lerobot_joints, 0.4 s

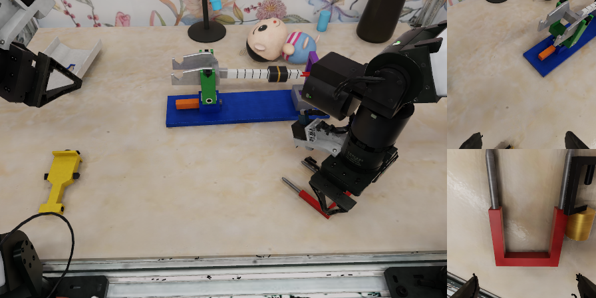R joints 43 80 45 -56 0 2, 149 -165 46, -2 -2 -100, 66 -75 0, 87. L joints 15 57 51 -47 35 38, 269 277 200, 62 -42 -66, -57 -82 -1, 68. Camera -111 36 481, 63 -1 -77, -2 -100 -1
{"right_j1.pos": 43.1, "right_j2.pos": 80.4, "right_j3.pos": 45.2, "right_j4.pos": -56.3, "right_j5.pos": -0.2, "right_j6.pos": 1.8, "right_grip.pos": 93, "left_j1.pos": 15.0, "left_j2.pos": 57.3, "left_j3.pos": 50.7, "left_j4.pos": -47.3, "left_j5.pos": 35.2, "left_j6.pos": 38.2, "left_grip.pos": 73}

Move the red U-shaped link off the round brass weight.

{"right_j1.pos": 43.2, "right_j2.pos": 82.3, "right_j3.pos": 41.8, "right_j4.pos": -49.6, "right_j5.pos": -0.3, "right_j6.pos": 2.5, "right_grip.pos": 93, "left_j1.pos": 15.0, "left_j2.pos": 57.3, "left_j3.pos": 50.7, "left_j4.pos": -47.3, "left_j5.pos": 35.2, "left_j6.pos": 38.3, "left_grip.pos": 74}
